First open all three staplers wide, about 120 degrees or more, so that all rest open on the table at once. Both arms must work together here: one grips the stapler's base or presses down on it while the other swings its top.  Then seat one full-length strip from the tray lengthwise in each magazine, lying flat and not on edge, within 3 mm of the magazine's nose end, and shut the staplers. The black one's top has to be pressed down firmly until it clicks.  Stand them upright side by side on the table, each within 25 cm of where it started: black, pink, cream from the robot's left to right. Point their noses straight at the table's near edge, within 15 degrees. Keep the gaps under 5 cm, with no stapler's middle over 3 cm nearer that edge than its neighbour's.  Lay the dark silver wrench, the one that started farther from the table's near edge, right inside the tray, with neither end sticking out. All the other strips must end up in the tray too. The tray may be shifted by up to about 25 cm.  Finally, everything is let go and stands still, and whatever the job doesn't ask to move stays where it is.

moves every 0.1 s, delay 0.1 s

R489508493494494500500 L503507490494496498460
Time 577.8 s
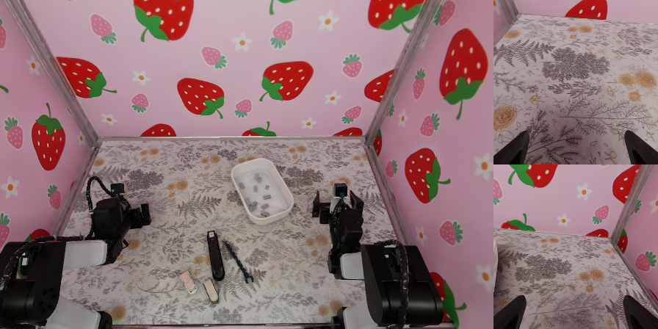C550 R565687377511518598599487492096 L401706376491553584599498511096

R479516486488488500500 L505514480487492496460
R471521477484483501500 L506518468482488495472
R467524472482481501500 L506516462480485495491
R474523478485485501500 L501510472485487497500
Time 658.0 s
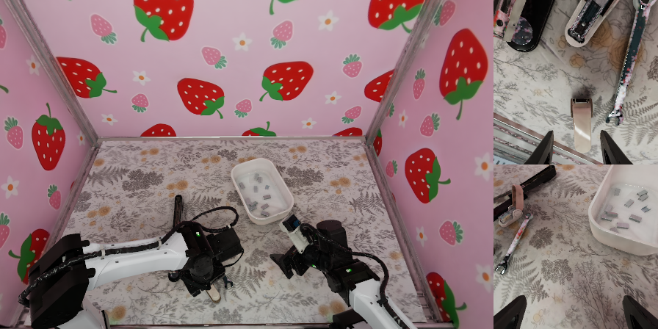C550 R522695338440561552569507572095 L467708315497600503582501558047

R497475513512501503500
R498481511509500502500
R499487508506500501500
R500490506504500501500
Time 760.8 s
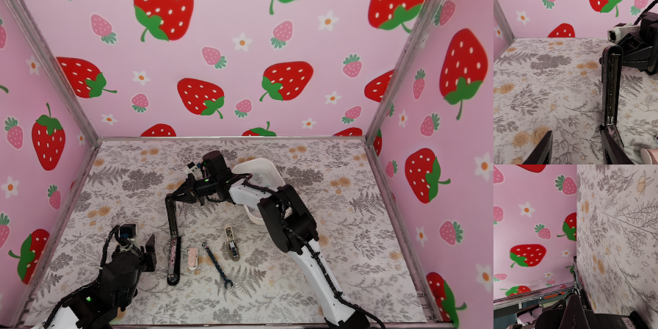C550 R435696376405527482528596497000 L420692342498535594600500502049

R506470456505502490500 L484520492486508504500
R510478454504503488500 L487520494484507504500
R511488465502503489500 L494508496489507501500
R512494468502505485500 L495499499487507500500
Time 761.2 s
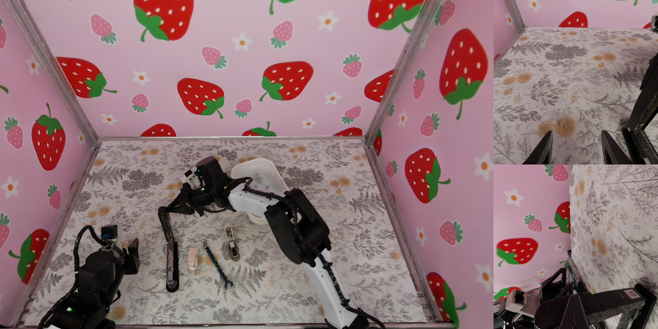C550 R436691362409537483538592499000 L409695341495544590600500505049

R513497469503507480500 L493497500482506500500
R517499464503508475500 L490497501476506500500
R519498460504508473500 L491500501473506499500
R521500465504508472500 L494504499471508499500
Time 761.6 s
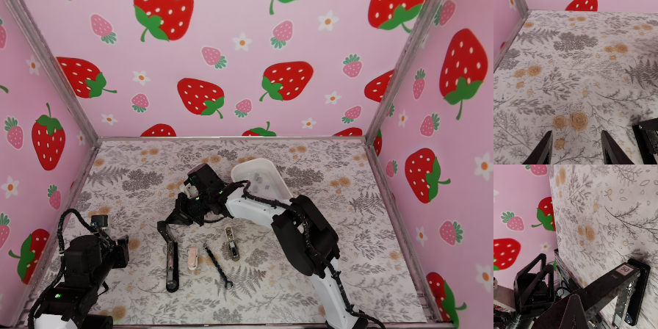C550 R437691352417554487555584498000 L403692342493558581600501508049

R523505472503509470500 L495505498471508498500
R523506479503509470500 L494503500472508498500
R522500484505509471500 L493500502473507497500
R520499486508508471514 L492497507476506497500
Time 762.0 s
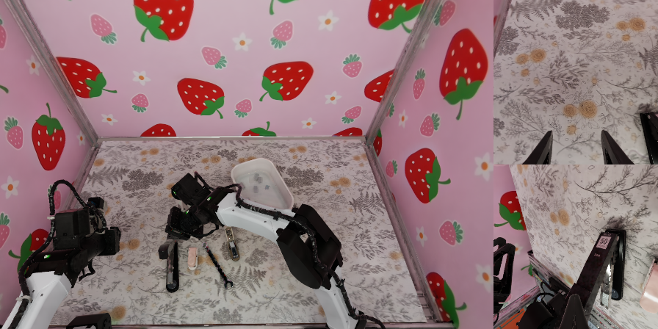C550 R441692342434575492575566498000 L398690344495579561600502506049

R520503486509507470508 L492495511478505497500
R521509486509506469505 L496498506484505497500
R523516487510505468500 L500502500489505497500
R526518488510505468500 L504507492492504498500
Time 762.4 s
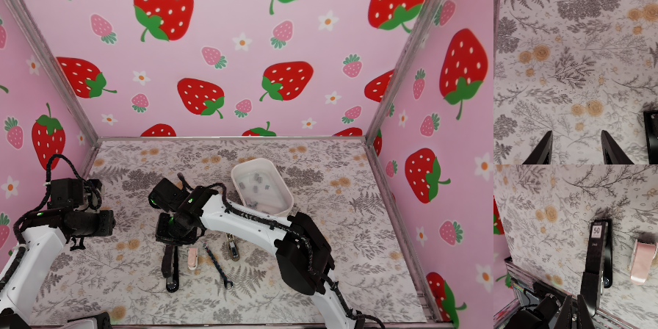C550 R441689336453588501588547502007 L394687350496589546600502505049

R527514488511504468500 L505507492494504498500
R523509489512503470500 L504505496496503498500
R519506489513502471500 L504504498497503498500
R515506491511502477500 L504504498497503498500
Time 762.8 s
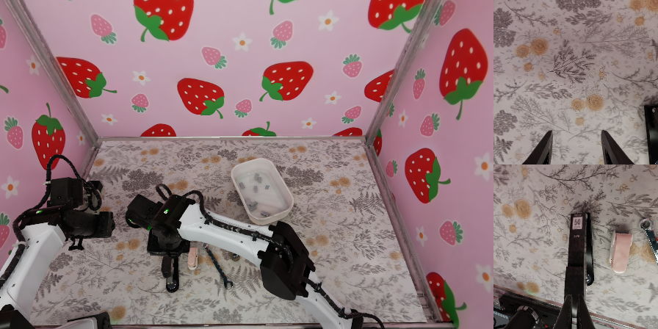C550 R442692331478597512597521508007 L394688348497591542600501504049

R514506493509503481500 L503503499498502498500
R516506497507503485500 L502502499
R512503499507503488500
R511502500507503490500
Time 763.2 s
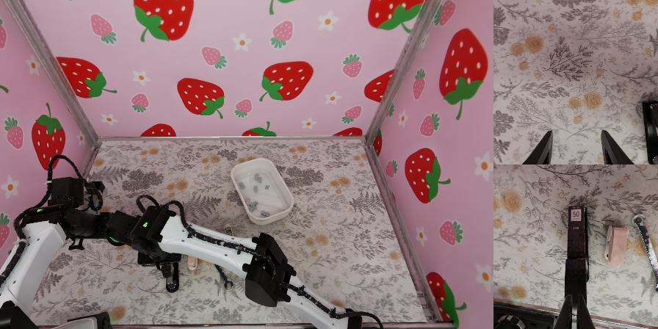C550 R441693328489598518599509510007 L395689348500591541600500502049

R508502499506503492500
R508502498505502491500
R507502499504502491500
R509502501504503492500
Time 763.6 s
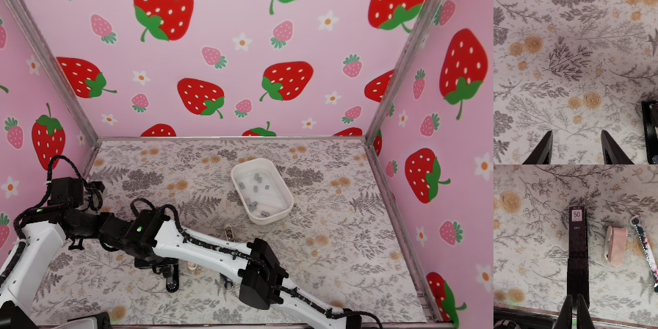C550 R439693327491597521599507511007 L395689348500591541600499502049

R514504501503503491500
R518503500502503491500
R514501501503503493500
R512502501503503494500
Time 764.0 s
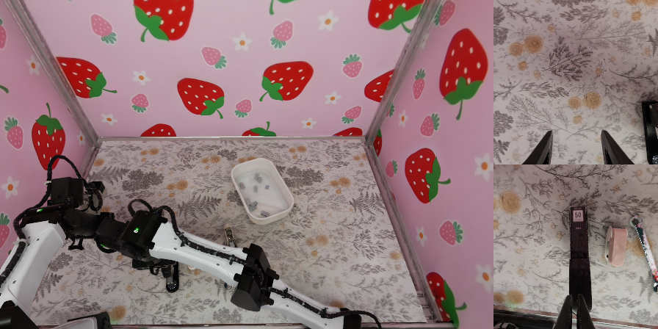C550 R439693327493597522599504511007 L395689348500591541600499502049

R511502502503503495500
R509502501502502496500
R507501501501501497500
R502493501
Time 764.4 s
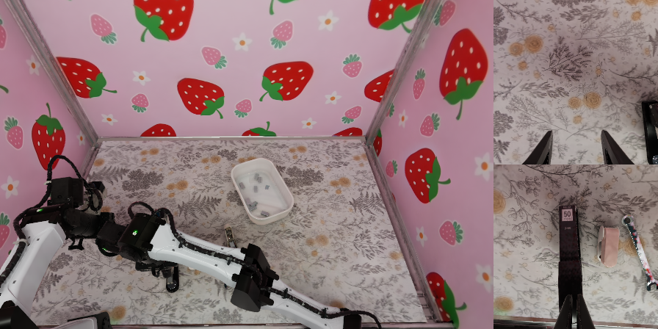C550 R442696327500597523600498509007 L395689348500591541600499502049

R499489501
R499490500
R499490500
R500492500
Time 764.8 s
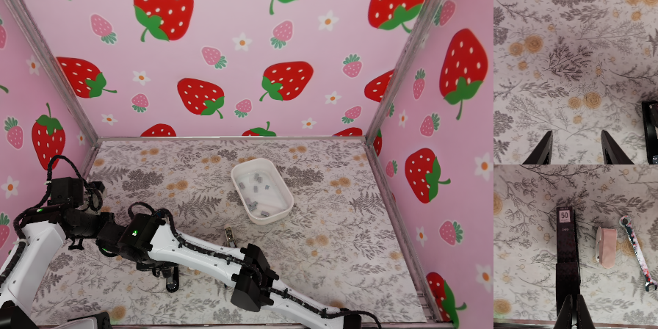C550 R442696327500597524600498509007 L395689348500591541600499502049

R499493500
R500495500
R500500499
hold
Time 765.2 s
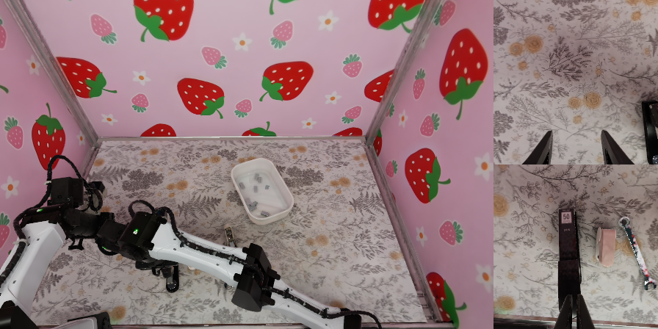C550 R442693327498597524600500509007 L395689348500591541600499502049

hold
R499503500
R499503500
R499503500
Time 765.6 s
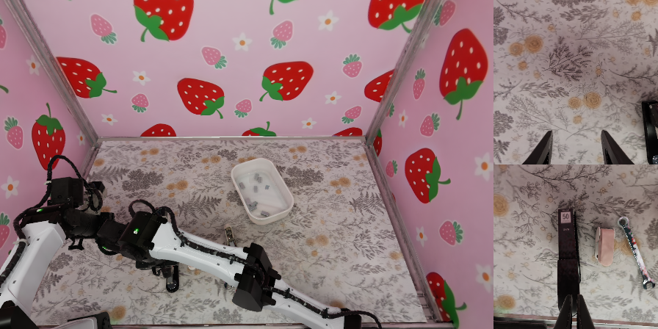C550 R442693327498597524600500509007 L395689348500591541600499502049

R499503500
R499503500
R500504500
R500504499
R494507497501497501500
R488509496501494503500
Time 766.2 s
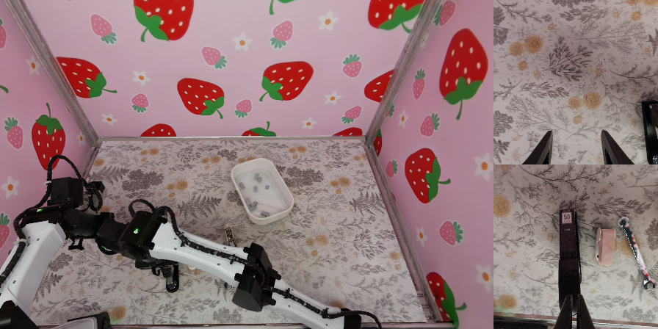C550 R442693327498597524600500509007 L395689348500591541600499502049

R486509493502493505500
R481500493503494509500
R486501492502496509500
R489511489501497506500
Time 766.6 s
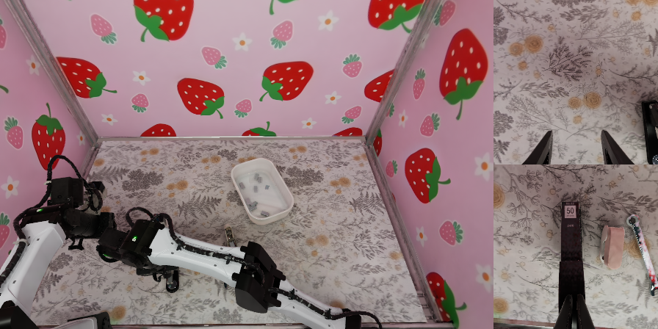C550 R441698326497597525599500513007 L395689348500591541600499502049

R498520489500497502500
R500523489499498500500
R503526488498498498500
R503526489497498497500
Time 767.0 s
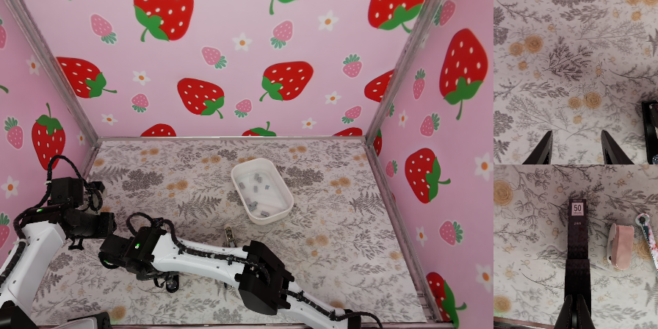C550 R440701324493596527599503515007 L395689348500591541600499502049

R504525490497499497500
R503520493497499498500
R501516496
R501514496
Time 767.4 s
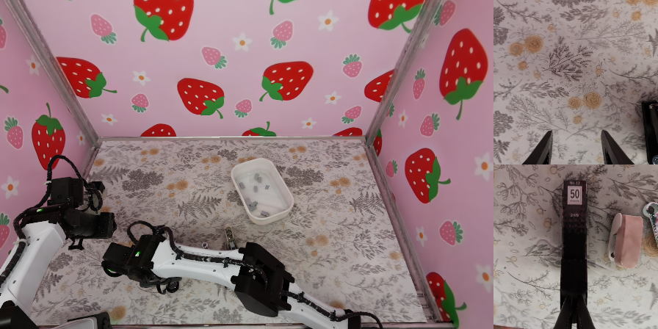C550 R441706322496597526599500516007 L395689348500591541600499502049

R501514496
R502517496498500498500
R503520496498500497500
R503520495498500497500
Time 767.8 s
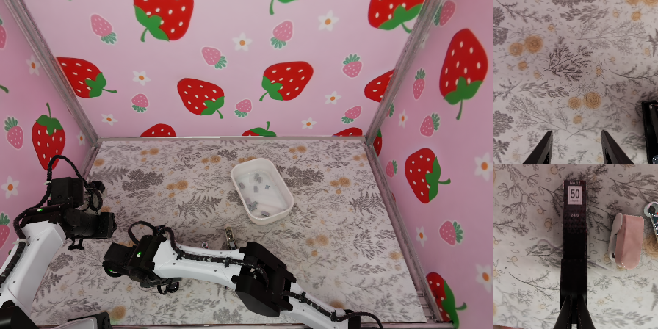C550 R441706322495596526599501516007 L395689348500591541600499502049

R503520495498500497500
R503520495498500497500
R503520495498500497500
R503520495497500497500
R503520495497500497500
R503520495497500497500
R503520495497500497500
R503520495497500497500
R500497498498500500500
R497473500499500504500
R497474500499500504500
R498479500499500503500
R504491499494499498540
R507495499488499494540
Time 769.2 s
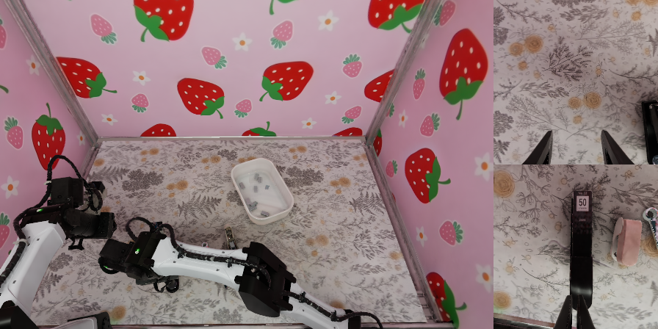C550 R440701322492596526599504516016 L395689348500591541600499502049

R504500500489499495528
R508515502491500493508
R514526500492500490500
R510525499493499491500
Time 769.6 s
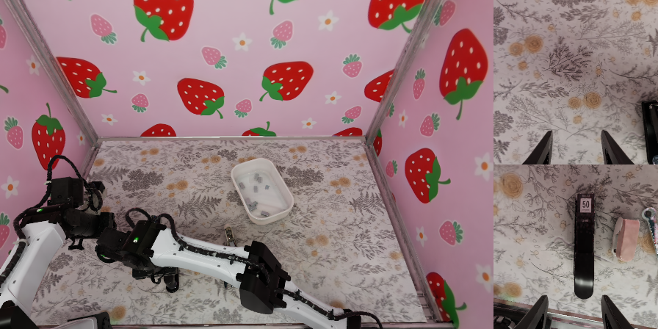C550 R439697323492598520599505516053 L395689348500591541600499502049

R506522500494499494500
R503515501496499496500
R503510501497500497500
R503509501497500497500
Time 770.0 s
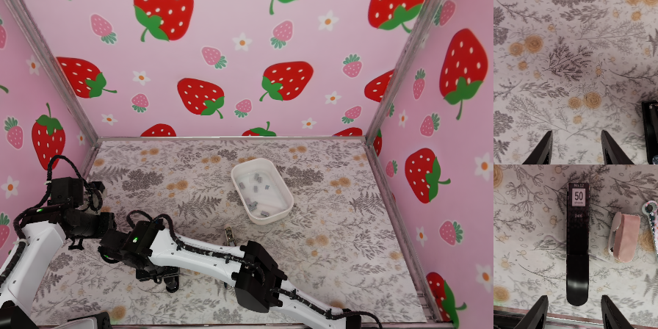C550 R440700322496599516599501516053 L395689348500591541600499502049

R503510500497500497500
R503510500498500497500
R503511501498500497500
R502509501
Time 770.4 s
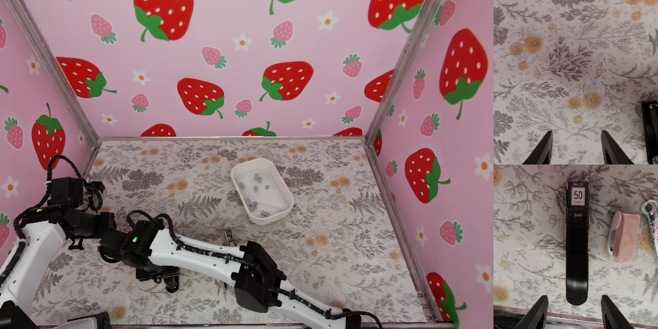C550 R441701322497599515599500516053 L395689348500591541600499502049

R502506501
hold
hold
R500498499
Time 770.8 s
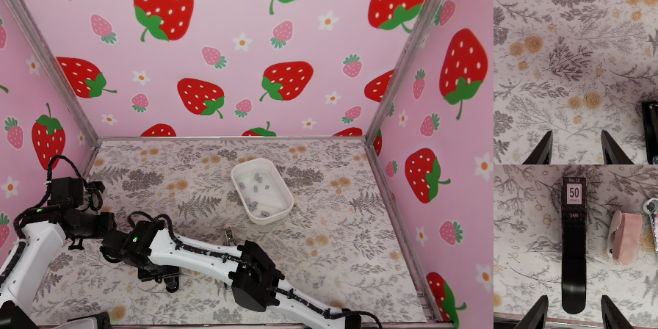C550 R441703323499599514599499516053 L395689348500591541600499502049

R500498499
R500498500
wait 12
R497503501500500502493
R494507502501499503493
R494511503501500503495
R494509503501500504500
R494502503501500505500
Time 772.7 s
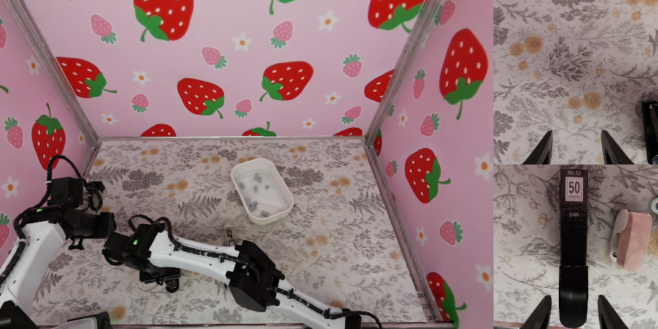C550 R441708323500599514599498517046 L395689348500591541600499502049

R496499503501500504500
R496497503501500504500
R498498503500500503500
R500499502
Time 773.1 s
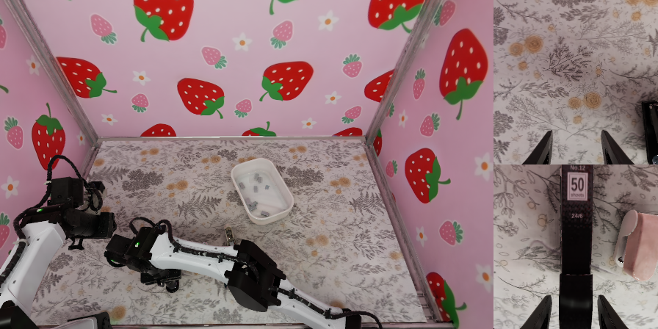C550 R441710323499599514599499517046 L395689348500591541600499502049

R500500502500501501500
R501500502
R500498502
R500498501
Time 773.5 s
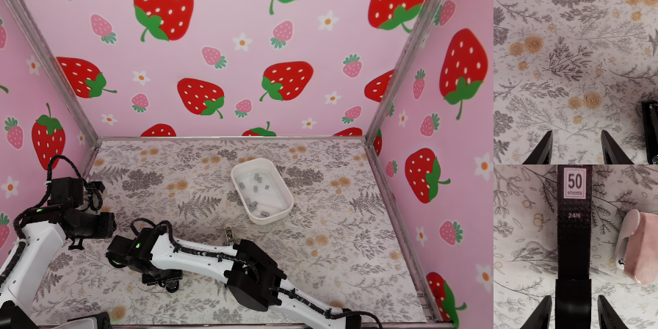C550 R442712323500599514599498517046 L395689348500591541600499502049

R499496502
R498494502
R499494502
R499494502
R499494502
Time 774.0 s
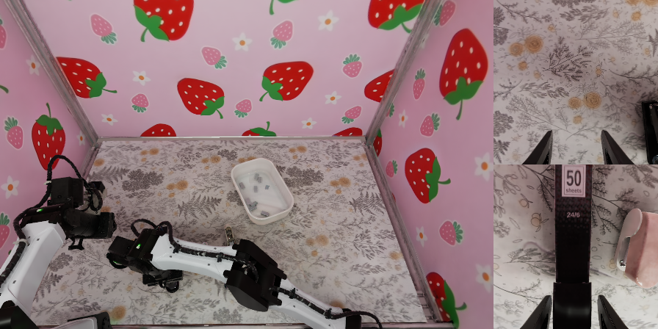C550 R442712323499599514599498517046 L395689348500591541600499502049

R499495501
R500498501
hold
hold
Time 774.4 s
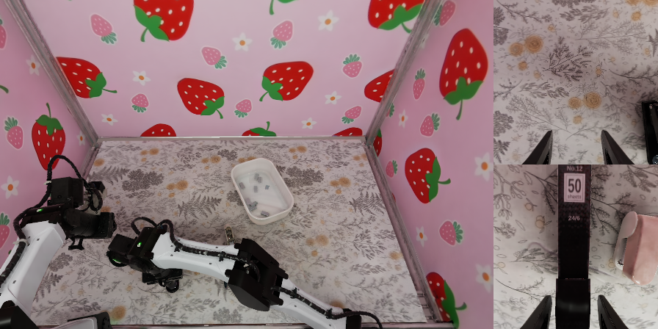C550 R441711323498599514599499517046 L395689348500591541600499502049

hold
R500501499500500500463
R500501499500500500463
R500500499500500500481
R500500499500500499484
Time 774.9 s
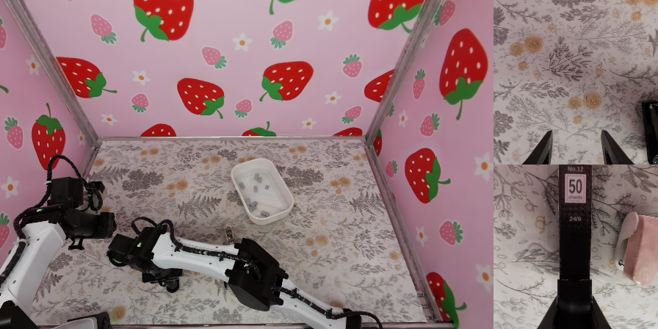C550 R441711323498599514599500517026 L395689348500591541600499502049

R500500499500500499483
R500500500500500499483
R500500500
hold
